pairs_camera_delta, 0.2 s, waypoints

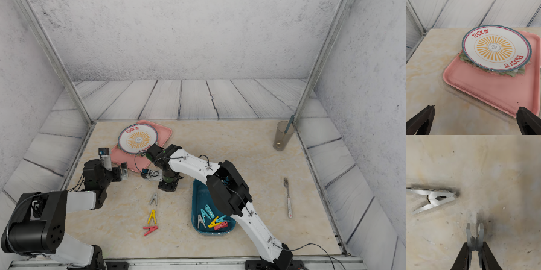R -141 224 930, -12 63 77, 19 -74 64, 16. L -384 129 947, -5 -35 93, 100 -3 5, 93. Camera 875, 0 -67 -74

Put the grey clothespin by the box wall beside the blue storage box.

R: position x=-8 y=+10 z=+9 rotation rx=+0.4 ry=+0.1 rz=+0.4 grip=-16 | L: position x=+0 y=+0 z=+0 rotation rx=+0.1 ry=+0.0 rz=+0.0
